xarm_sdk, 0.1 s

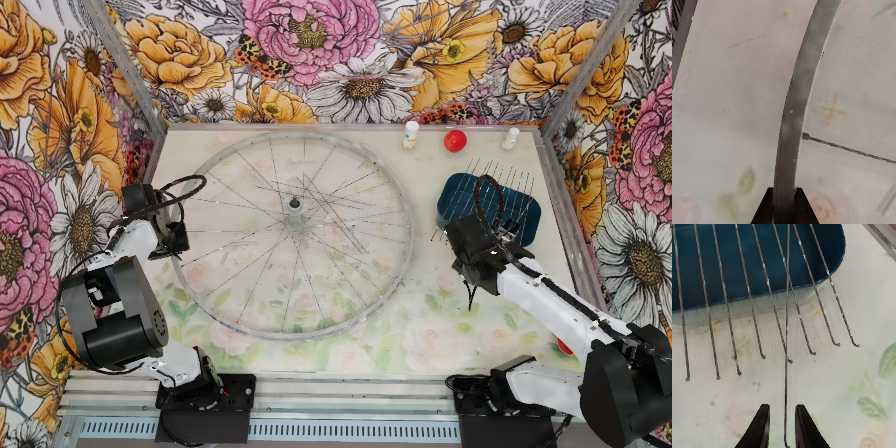R 257 -284 100, 43 -36 -83, -62 -78 2, 18. L 318 431 67, 35 15 -92, 29 -96 -4, 12. Camera -124 29 928, 51 1 -86, 2 -100 -1
right.set_servo_cartesian([256.8, -284.0, 100.3, 178.8, -33.8, -38.0])
right.set_gripper_position(170)
left.set_servo_cartesian([317.5, 430.6, 66.6, -177.4, -22.3, 15.9])
left.set_gripper_position(113)

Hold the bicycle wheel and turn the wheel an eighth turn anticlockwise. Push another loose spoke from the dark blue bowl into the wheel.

right.set_gripper_position(171)
left.set_servo_cartesian([304.4, 428.7, 70.2, -176.4, -24.2, 23.2])
left.set_gripper_position(70)
